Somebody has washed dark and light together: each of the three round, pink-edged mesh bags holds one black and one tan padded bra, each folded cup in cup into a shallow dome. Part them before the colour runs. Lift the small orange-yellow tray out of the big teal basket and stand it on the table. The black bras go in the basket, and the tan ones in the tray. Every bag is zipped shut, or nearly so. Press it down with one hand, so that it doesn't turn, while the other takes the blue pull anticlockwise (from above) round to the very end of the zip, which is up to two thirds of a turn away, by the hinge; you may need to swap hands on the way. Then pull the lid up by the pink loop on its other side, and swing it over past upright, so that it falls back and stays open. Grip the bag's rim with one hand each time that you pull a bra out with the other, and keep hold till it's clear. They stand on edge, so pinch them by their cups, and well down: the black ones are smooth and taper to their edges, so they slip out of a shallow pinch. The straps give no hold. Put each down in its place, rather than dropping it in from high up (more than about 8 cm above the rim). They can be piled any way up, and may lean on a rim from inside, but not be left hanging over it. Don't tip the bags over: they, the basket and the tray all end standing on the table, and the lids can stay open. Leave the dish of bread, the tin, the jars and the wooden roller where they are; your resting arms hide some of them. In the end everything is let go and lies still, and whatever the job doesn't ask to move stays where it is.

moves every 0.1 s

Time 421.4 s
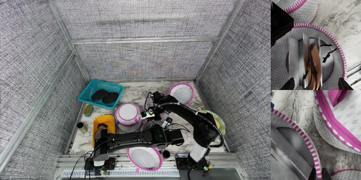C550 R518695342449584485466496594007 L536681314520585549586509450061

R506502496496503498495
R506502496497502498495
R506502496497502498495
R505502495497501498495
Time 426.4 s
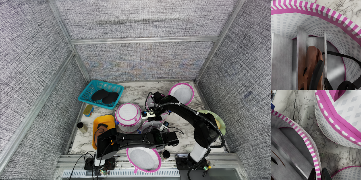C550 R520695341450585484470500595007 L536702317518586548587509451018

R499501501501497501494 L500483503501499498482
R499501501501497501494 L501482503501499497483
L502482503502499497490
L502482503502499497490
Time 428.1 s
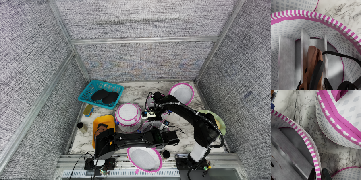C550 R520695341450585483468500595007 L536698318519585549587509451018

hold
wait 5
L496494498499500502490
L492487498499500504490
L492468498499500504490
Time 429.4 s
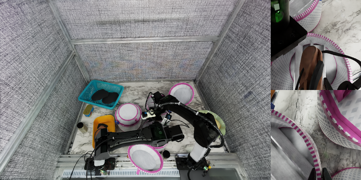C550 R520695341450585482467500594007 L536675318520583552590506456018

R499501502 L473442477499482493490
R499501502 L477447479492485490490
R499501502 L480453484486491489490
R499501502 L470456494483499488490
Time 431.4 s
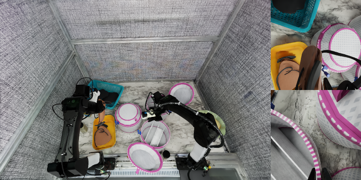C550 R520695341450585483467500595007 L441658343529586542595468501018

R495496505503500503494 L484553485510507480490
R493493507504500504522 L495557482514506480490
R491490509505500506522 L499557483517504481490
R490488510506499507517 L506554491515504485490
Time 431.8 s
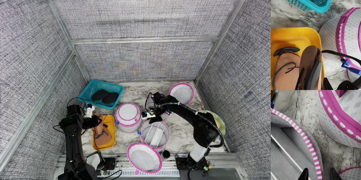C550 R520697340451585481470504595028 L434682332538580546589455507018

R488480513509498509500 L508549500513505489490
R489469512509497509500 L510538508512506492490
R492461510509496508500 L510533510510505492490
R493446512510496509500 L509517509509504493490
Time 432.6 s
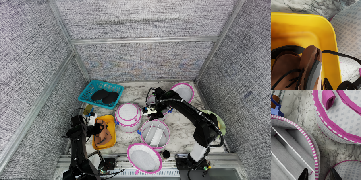C550 R521686342451585481472505596028 L434699331540577549588453502019

R490469509511495510500 L512497503504503491522
R489469511513495510500 L512498503504503491518
R488470512513495511500 L512498502504503491500
R488470513513495511500 L510498501503503492500
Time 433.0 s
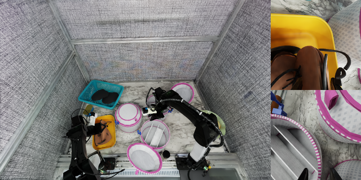C550 R522685341451585481471505596028 L436699331543575550587450501038

R488470513513495511500 L508497501502502494500
R489473512512496510500 L506497502502502496500
R493480508509497507500 L504498501501501497500
R496487505506498505500 L503499500
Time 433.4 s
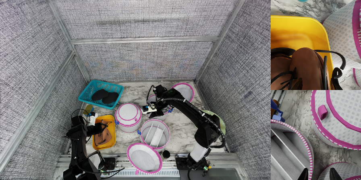C550 R519680344445582486468495595028 L437698332547572551584446498038

R497493503504499503500 L501501499
R499499502
hold
R501502499
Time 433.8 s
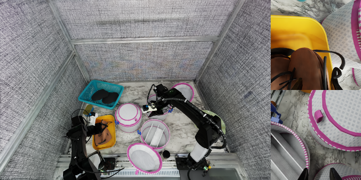C550 R518678345443581488467491594028 L437698332548571551584446498038

R501503498
R501503498
R501503498
R501503498
R501503498
R501502499
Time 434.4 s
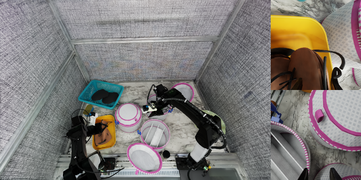C550 R519678345443581488467491594028 L437698332548571551584446498038

hold
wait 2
R500500500 L498496490498501499500
R500499501 L496491480497502498500
L493476475498504498500
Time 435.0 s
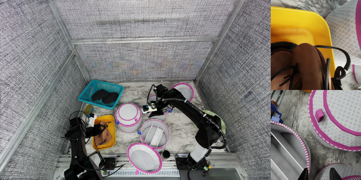C550 R519679344443581488467491594028 L435698328547573550584445502038

R500499503500502500500 L493459476502507498500
R491495501501505500500 L496448485507514499513
R482491500501507501500 L502446490510520499513
R469485497502511502500 L515453504513529500507
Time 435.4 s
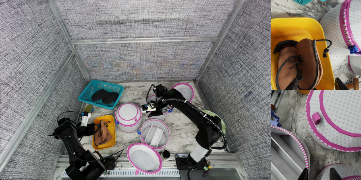C550 R516677344443581490471492595028 L430685325549572549585448490051

R458481493502513503500 L524459514515535501500
R452480491502515504500 L535468525517540503500
R450479493502518505500 L540473532518543504500
R448483494500521505500 L545478536519542504500
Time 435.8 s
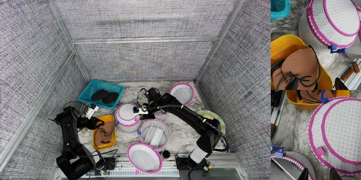C550 R502674337440580494481493598028 L439677333564569533574456449051

R446486495499523505500 L547480541521541504500
R443489496499527505500 L552483544523540504500
R440492498498530505500 L555484546524540504500
R438497503498535506500 L560488544524539503500
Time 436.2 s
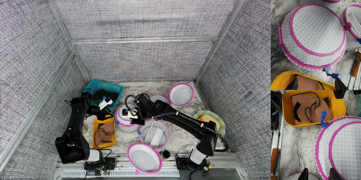C550 R486671328438578504500495600028 L456674346571569514544472415051

R437502508498538506500 L563492541524539502500
R444505515499539506500 L558496529521534502500
R451504521501539507500 L552497520518530502500
R461503524502534507500 L542496511515524501500
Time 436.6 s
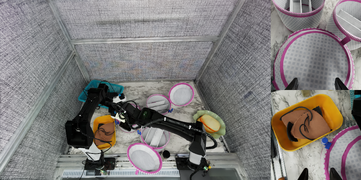C550 R471674326441578520530499595028 L474674355573569500510489401051

R467503524502529507500 L536496507512520501500
R476500520503520506500 L522497504508512501500
R483499516503513505500 L512497503505506501500
R488497512504508504500 L504497502503502500500
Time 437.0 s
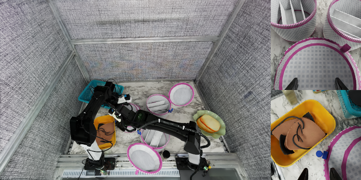C550 R467675329443577529547501589028 L481674355571570495498496400051

R488496510504505504500 L503496503
R488497509504504503500 L503496503
R488497508504503503500 L504496502
R489498507503502503500 L503496503
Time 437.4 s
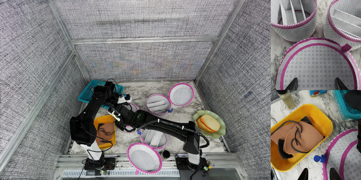C550 R465674330443575533549500587028 L481674356571570496497497400051

R493500504 L503497502
R496501502 L502498501
R498500501
hold
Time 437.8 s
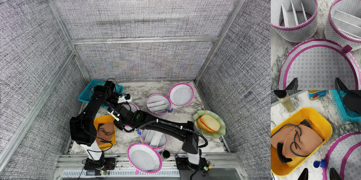C550 R464675331442574534550499586028 L481673356572570497497498400051

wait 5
R498502499 L498512502500500501500
R495504499500499501500 L496525504501499501500
R493515501500498501500 L491537501498498505500
R491524502 L486544496495498510500
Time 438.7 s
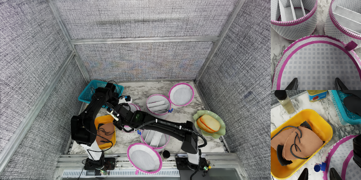C550 R462675332440572535550500587028 L481680356570571495497496400051

R494532502500497499500 L479546494493498516500
R497536501499498497500 L472550491491498521500
R500528500499498497500 L463563486487498528500
R501517500 L454576480483498535500
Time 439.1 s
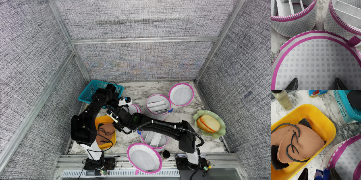C550 R460683333442574534550499587028 L480681356569572495497497400051

R502510500 L446586476480499540500
R503508499 L438594472477499546500
R503509498499498498473 L436594475478498547500
R503509497499497497473 L434593478479497547500
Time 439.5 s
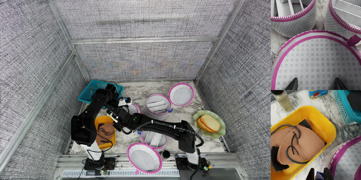C550 R460683333441573535550499587011 L480682356569572496495499400051

R505509493499491498490 L433593478479497547500
R507509490499486498491 L434593477479497547500
R512509484499478497491 L434593476478497547500
R518510479499473497491 L434593475477496547500
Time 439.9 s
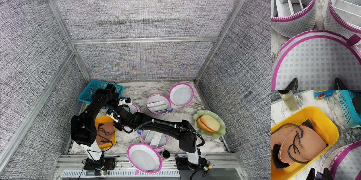C550 R460683332436571529541500591010 L480682356569572496495499400051

R527510474499467496491 L434593474477496548500
R534511470499464494491 L434592473477497548500
R540511470499462494491 L433592472476497548500
R544511470499461494491 L433592470475497548500
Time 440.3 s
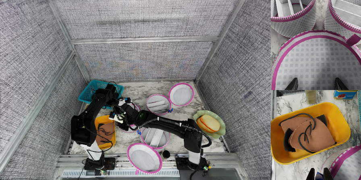C550 R466683328430571508511500599011 L480682356569572496495499400051

R551511473499462494491 L433592469475497548500
R557510476499464494491 L433592467474497548500
R560510484499471494491 L434591466473497548500
R562508492500478494491 L434591464473498548500
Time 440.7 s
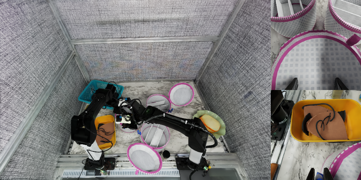C550 R477683324431571485479500598011 L480682356569572496495499400051

R562508502500489494491 L434591463472498548500
R562507511499497495491 L435590461471498548500
R561507520499506495491 L435590460471498547500
R558507527500512495491 L436590459470498547500
